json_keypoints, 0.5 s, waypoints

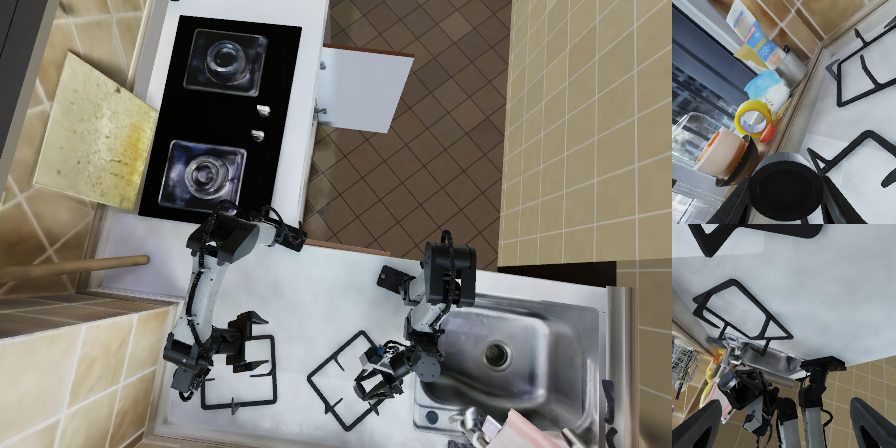R 284 -104 183, -10 65 -75, -85 -45 -28, 91. L 295 178 167, 80 -59 -8, -45 -52 -73, 47. Camera 53 3 1070, -14 -6 -99, -38 92 0
{"right": {"points": [296.0, -182.7, 272.8, 330.8, -79.0, 198.6, 237.1, -129.3, 167.2]}, "left": {"points": [198.4, 248.2, 176.2, 279.9, 160.2, 142.5, 310.0, 195.0, 191.7]}}

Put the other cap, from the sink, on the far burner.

{"right": {"points": [289.2, -177.9, 282.9, 326.7, -69.8, 216.5, 231.1, -115.4, 181.7]}, "left": {"points": [212.7, 192.6, 195.1, 284.6, 95.9, 188.4, 289.4, 100.9, 211.3]}}
